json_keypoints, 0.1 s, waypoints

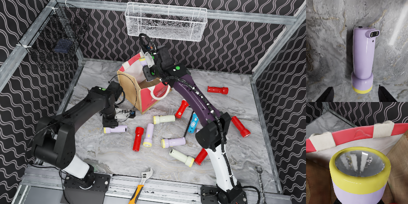R 492 92 250, 60 49 -63, 64 -77 2, 36. L 270 239 90, 3 2 -100, -98 -19 -3, 57. Camera -85 20 884, 53 4 -85, 11 -99 2
{"right": {"points": [419.3, 34.0, 325.9, 474.0, 113.9, 249.7, 509.5, 71.0, 250.7]}, "left": {"points": [265.9, 236.1, 210.2, 231.6, 231.4, 89.0, 307.7, 245.9, 91.6]}}

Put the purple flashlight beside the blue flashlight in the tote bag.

{"right": {"points": [430.6, 43.7, 306.8, 483.8, 136.5, 240.0, 532.9, 76.0, 240.4]}, "left": {"points": [262.1, 234.8, 210.2, 223.5, 229.6, 90.2, 299.8, 243.8, 90.2]}}
